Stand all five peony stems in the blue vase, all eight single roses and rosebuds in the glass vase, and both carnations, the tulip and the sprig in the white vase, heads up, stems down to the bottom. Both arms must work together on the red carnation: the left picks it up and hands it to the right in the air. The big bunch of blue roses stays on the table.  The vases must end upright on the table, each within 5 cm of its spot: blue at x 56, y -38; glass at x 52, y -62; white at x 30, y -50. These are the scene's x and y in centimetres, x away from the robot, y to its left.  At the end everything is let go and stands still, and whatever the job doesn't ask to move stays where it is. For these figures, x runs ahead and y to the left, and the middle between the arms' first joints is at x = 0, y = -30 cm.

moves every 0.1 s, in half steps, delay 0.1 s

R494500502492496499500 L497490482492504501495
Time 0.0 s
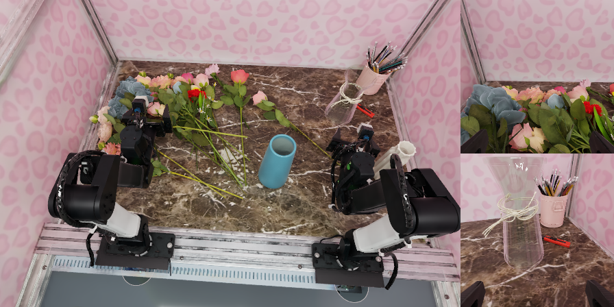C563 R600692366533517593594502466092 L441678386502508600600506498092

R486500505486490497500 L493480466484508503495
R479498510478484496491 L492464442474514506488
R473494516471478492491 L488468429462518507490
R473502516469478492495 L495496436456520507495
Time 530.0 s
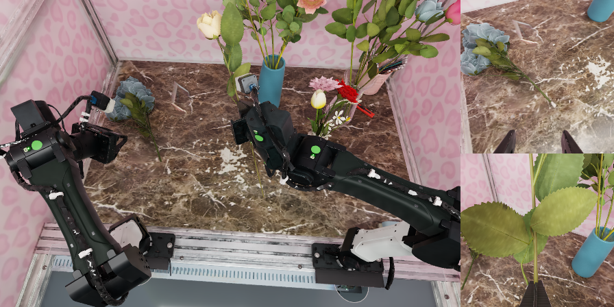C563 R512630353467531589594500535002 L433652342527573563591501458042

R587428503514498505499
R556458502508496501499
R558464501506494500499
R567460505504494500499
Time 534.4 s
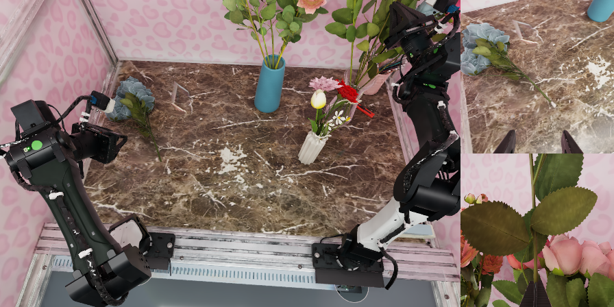C563 R600612409463476590592507539002 L433652342527573563591501458042

R497536488509502491499
R499544490509502489499
R499548492507502491499
R500560494505502492499
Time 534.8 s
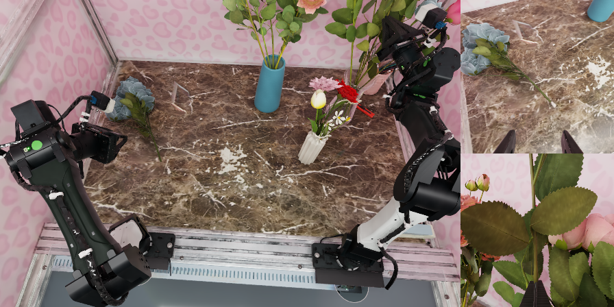C563 R600623409463477590592505539002 L433652342527573563591501458042

R500564496505500492499
R500554494505500492499
R498560494505500490499
R497558492507500489499
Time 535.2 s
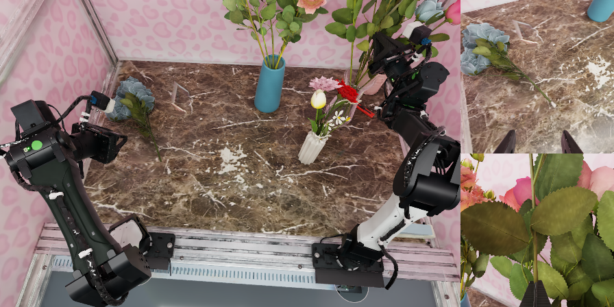C563 R599633409463479590592505539002 L433652342527573563591501458042

R497554492507502489499
R500548494507502489499
R500536494507502491499
R499526492507500491499
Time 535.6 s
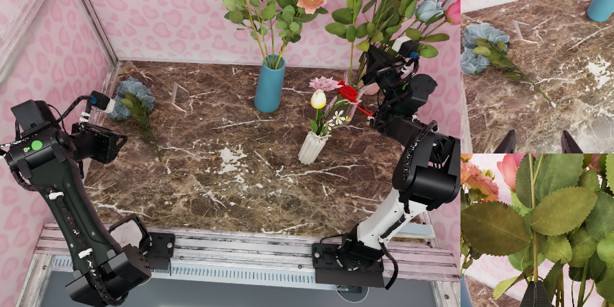C563 R599644409463481591592504539002 L433652342527573563591501458042

R499522492507500491499
R499518492506500494499
R499512492506500494499
R500512494506500494499
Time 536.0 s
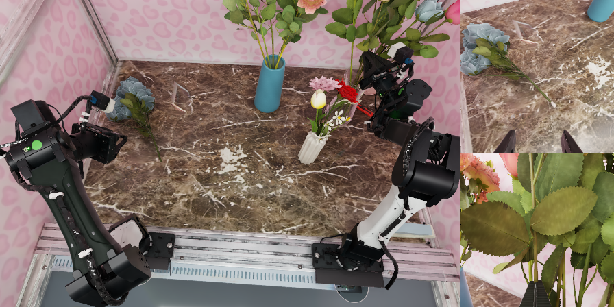C563 R599648409462481591592502539002 L433652342527573563591501458042

R500512494506500494499
R500518494504500494499
R500520494504502494499
R502516494504502496499
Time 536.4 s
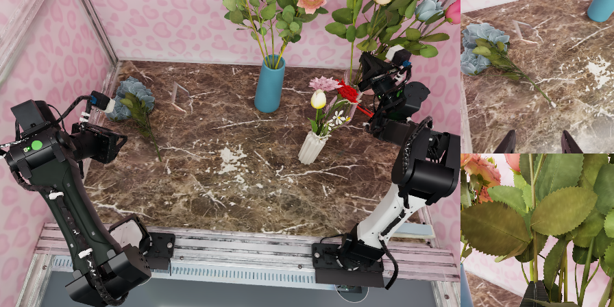C563 R599650409462481590592501539002 L433652342527573563591501458042

R502508496
R502502496504502496499
R502500496
R504500496
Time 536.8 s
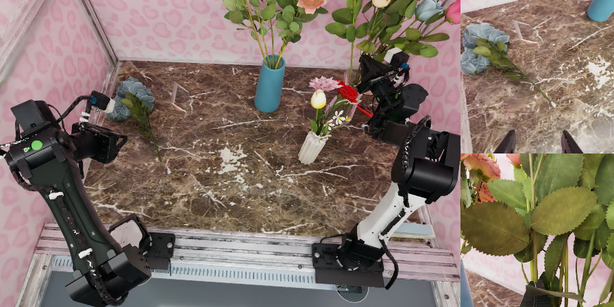C563 R599651409462481590592501539002 L433652342527573563591501458042

R504500496
R502498496
R502498496
hold
hold
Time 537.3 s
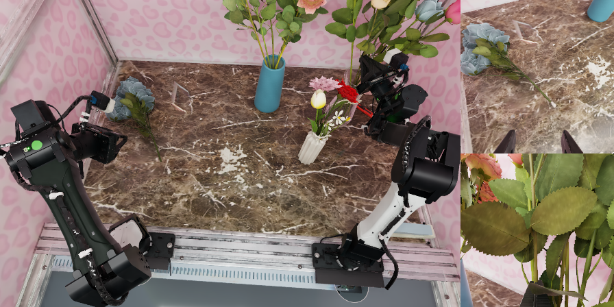C563 R598652408462481590592500539002 L433652342527573563591501458042

hold
hold
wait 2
R502498500502500500538
R502498500502500500538
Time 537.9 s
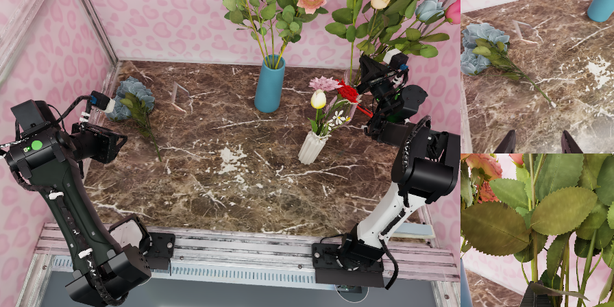C563 R598651408462481590592499539008 L433652342527573563591501458042

R500498500500500500524
hold
R498504502
R498504502
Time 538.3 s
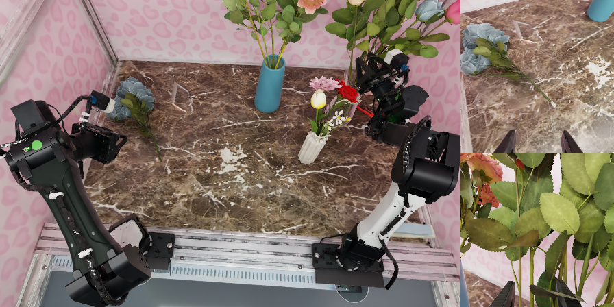C563 R599651408462480590592498538038 L433652342527573563591501458042

R503500488
R510498475
R520492450
R527474430
